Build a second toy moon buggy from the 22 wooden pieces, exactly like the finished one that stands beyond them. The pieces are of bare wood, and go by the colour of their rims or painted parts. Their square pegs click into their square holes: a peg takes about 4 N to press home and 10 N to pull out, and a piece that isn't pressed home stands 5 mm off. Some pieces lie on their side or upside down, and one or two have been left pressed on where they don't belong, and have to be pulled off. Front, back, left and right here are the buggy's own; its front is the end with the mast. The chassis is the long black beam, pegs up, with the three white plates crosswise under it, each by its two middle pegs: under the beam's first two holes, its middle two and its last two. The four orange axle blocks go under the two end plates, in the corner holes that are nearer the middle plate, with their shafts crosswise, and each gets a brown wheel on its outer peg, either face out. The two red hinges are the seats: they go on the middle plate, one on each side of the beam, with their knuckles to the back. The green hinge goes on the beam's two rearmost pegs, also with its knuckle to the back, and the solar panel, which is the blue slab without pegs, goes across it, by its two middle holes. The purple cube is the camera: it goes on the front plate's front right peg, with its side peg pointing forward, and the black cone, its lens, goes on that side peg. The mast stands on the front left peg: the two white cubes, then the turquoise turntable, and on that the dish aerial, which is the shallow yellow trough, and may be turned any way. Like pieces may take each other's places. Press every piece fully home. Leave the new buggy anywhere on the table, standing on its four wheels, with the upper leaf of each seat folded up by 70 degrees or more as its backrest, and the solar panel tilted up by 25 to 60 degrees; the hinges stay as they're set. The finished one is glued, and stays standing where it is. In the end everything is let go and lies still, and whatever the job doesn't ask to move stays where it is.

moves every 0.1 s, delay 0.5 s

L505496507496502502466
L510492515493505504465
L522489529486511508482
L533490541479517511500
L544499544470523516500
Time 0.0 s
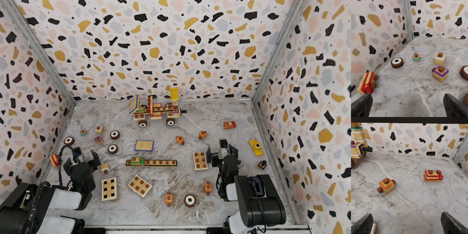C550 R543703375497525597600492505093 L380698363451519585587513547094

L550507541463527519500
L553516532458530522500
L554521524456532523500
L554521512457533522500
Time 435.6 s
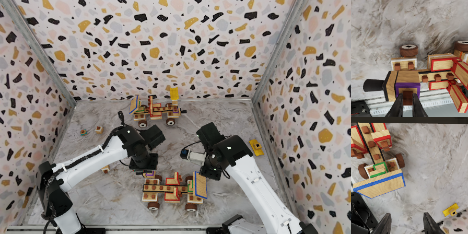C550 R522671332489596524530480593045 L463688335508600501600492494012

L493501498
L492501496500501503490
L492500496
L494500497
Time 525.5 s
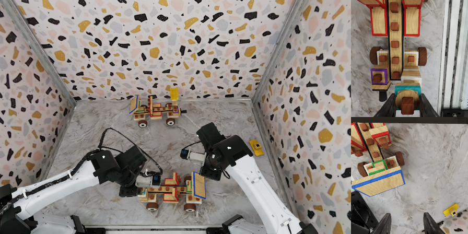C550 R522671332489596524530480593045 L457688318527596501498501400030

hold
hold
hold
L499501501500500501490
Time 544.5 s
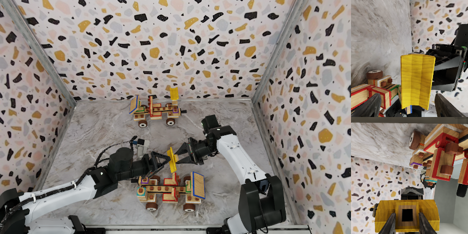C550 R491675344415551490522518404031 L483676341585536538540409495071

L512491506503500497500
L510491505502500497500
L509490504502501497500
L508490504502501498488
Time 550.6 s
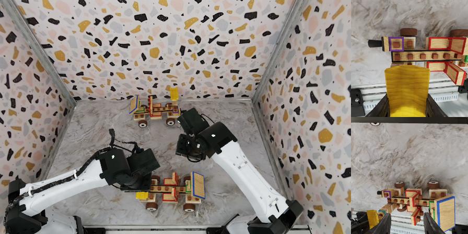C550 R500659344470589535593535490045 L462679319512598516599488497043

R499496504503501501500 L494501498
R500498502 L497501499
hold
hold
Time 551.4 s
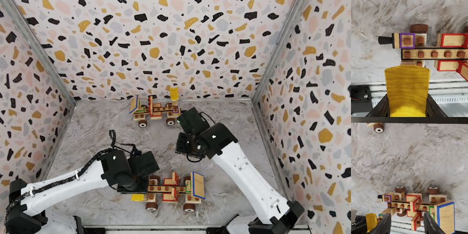C550 R499657346470587540593535492045 L458681317504599514600496497043

L499503501499500501490
L499503502
L499502502
L499502502
L499502501
L500502501
L500502502
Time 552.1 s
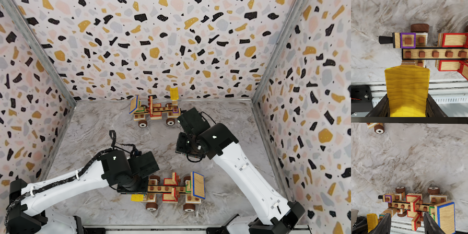C550 R499657346470587540593536492045 L457681317504599514600497497043

hold
hold
hold
hold
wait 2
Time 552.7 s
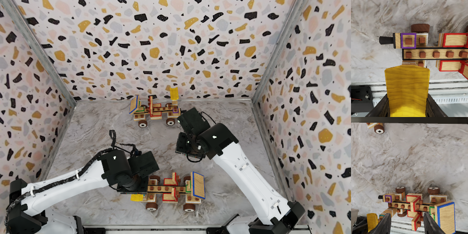C550 R499657346470587540593536492045 L457682318504599514600497497043

hold
hold
L501499499
L501498498
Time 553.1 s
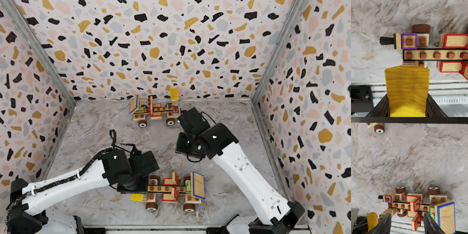C550 R499657346470587540593536492045 L457682318503599514600497497043

L501498498
L501497499
L501497499
L502497499
L501497499
L501497499
L501497499
L502497499
L502497500
L501497500
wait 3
L501507501499500502490
L502514501497500505490
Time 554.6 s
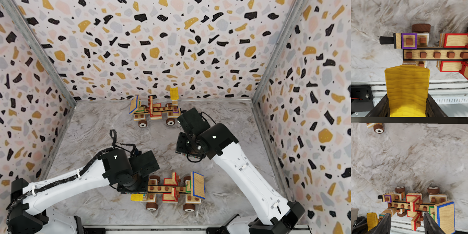C550 R499657346471587540593536491045 L457682318503599513600497497043

L502514501497500505490
L501509501498500503490
L500504500
L499503500
L498506499
L497508498499500502490
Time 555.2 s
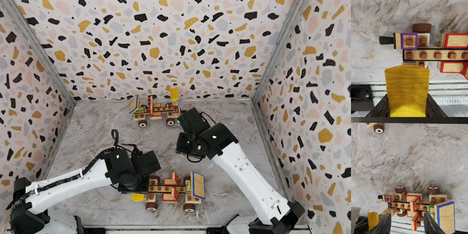C550 R499657346471587540593536491045 L458684318500599511600501497043

L495512496498500502490
L493515495497500503490
L492517494497500503490
L490516493497500504490
L491515493497500504490
L491515493496500505490
L493510495497500503490
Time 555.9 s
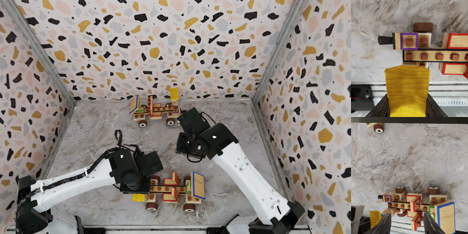C550 R499657346471587540593536491045 L458685318499599511600501497043

L496506497499500502490
L497502499500500501490
L498497500501500500490
L498497500
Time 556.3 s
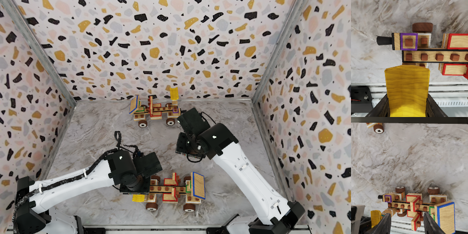C550 R499657346471587540593536491045 L458685318501599512600500497043

L498498500
L498498500
L498498500
L498498500
L498498500
L498498500
L498498500
L498498500
L498498500
L498498500
L498498500
L498498500
L499498500
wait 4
L501501500
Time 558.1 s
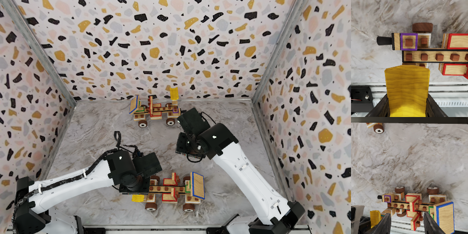C550 R499657345471587540593536491045 L457685318500599512600500497043

L501503500
L501503500500500499515
L501503500500500499515
L500503500499500499514
L501505500
L501507500
L501508500
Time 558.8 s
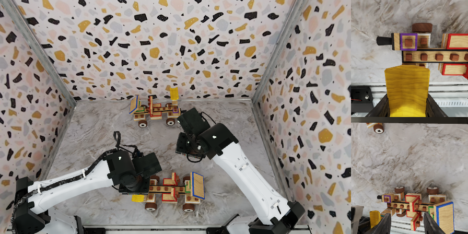C550 R499657345471587540593536491045 L457685318501599513600500497043

L501496499
L502484497
L504465497500504496500
L503452497501506492500
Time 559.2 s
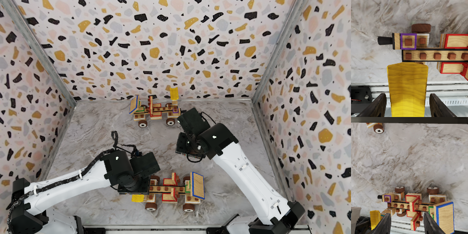C550 R499657345471587540593536491045 L457684318502599513600498497057

L500464497500513489500
L497478497500519487500
L497491499500519489500
L501498500500518491500
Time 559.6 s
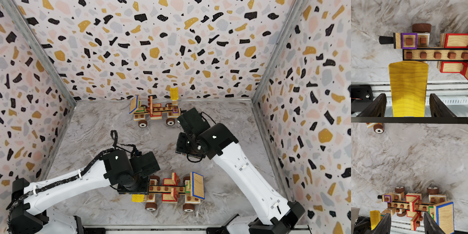C550 R499657345471587540593536491045 L458680318504599514600497497057

L508501501500513493500
L509501502500509495500
L508499502501505496500
L506498502501503496500
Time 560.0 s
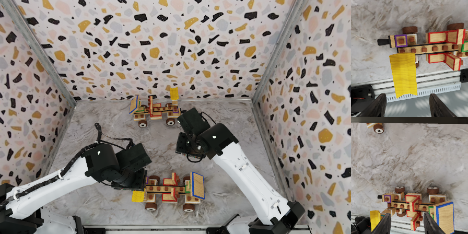C550 R499657345471587540593536491045 L456670317516598514598486485057

L505498502500502497500
L504498502500502497500
L504498502
L503498502
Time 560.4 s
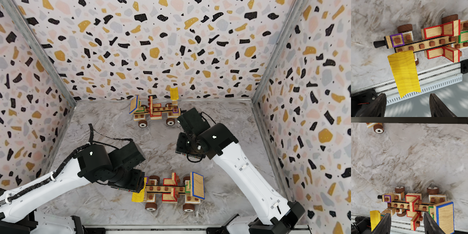C550 R499657345471587540593536491045 L456671317520597512595483475057

L502498501
hold
hold
hold
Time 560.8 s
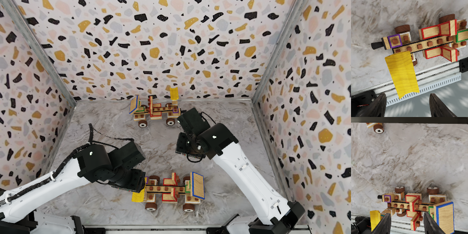C550 R499657345471587540593536491045 L457671317522597512595481474057

hold
hold
hold
hold
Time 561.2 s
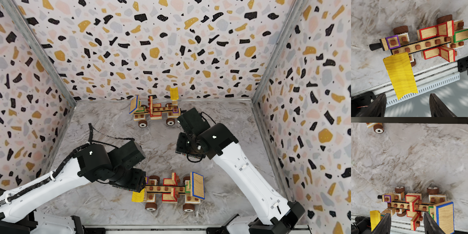C550 R499657345471587540593536491045 L458671317523597512594480473057

hold
hold
hold
hold
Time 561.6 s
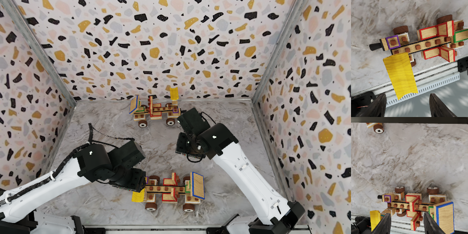C550 R499657345471587540593536491045 L457671317523597512594480473057

hold
hold
hold
hold
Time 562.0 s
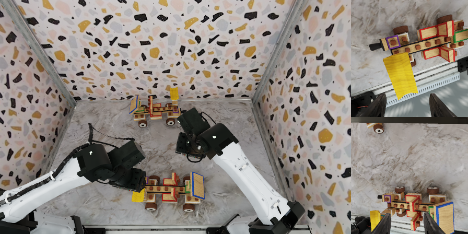C550 R499657345471587540593536491045 L457671317523597512594480473057

done
